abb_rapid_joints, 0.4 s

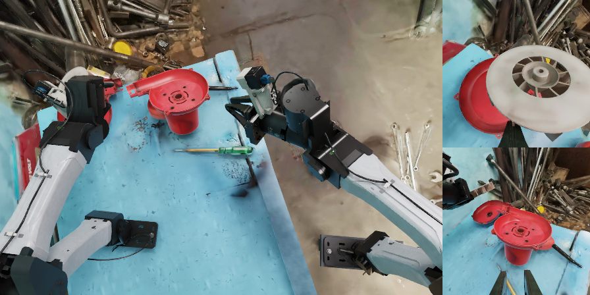R joints 44 84 61 0 -17 8, 291 35 262, 42 83 -37, 82 -52 -24, 18. L joints -2 68 49 -36 -35 -53, 296 411 175, 48 56 -68, 84 -51 17, 2. Camera 46 12 881, 24 6 -97, 8 -100 -4
T_ROB_R: MoveAbsJ [44.4,84.1,61.2,-0.2,-17.2,8.0], vmax, fine, tool0;
T_ROB_R: g_MoveTo 17.9;
T_ROB_L: MoveAbsJ [-1.6,68.4,48.6,-35.7,-35.1,-53.3], vmax, fine, tool0;
T_ROB_L: g_MoveTo 1.6;

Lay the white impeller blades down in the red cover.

T_ROB_R: MoveAbsJ [43.3,83.4,62.6,-0.2,-17.0,8.6], vmax, fine, tool0;
T_ROB_L: MoveAbsJ [-0.5,70.6,35.6,-20.4,-45.1,-45.1], vmax, fine, tool0;
T_ROB_L: g_MoveTo 0.0;
